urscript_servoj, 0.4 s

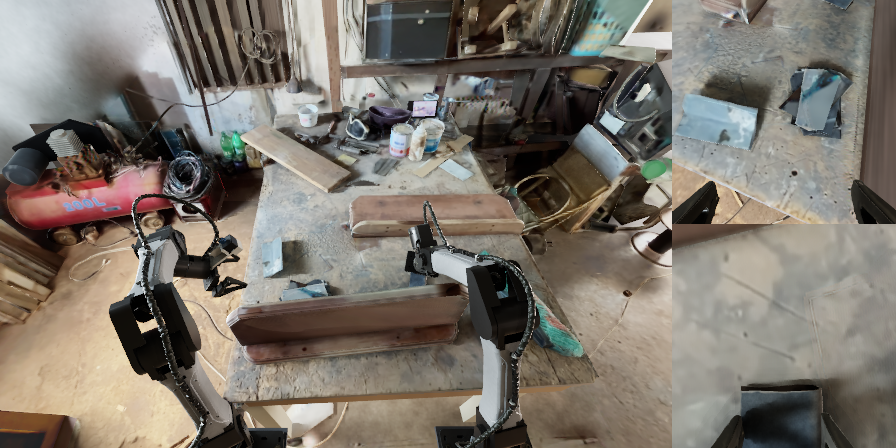R joints 12 122 80 -20 13 23, 490 -220 14, 48 -13 -87, -26 -97 0, 51. L joints 26 113 94 -74 49 93, 382 322 161, 30 -69 -66, -92 -40 1, 92. Camera -83 42 872, 67 1 -75, 0 -100 -2
servoj([0.2046, 2.1339, 1.3979, -0.3554, 0.2277, 0.4064]) # right
rq_move(117) # right
servoj([0.4467, 1.9645, 1.6365, -1.2916, 0.8511, 1.6252]) # left
rq_move(4) # left

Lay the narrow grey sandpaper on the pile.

servoj([0.2373, 1.9849, 1.3942, -0.4058, 0.2097, 0.3891]) # right
rq_move(163) # right
rq_move(0) # left
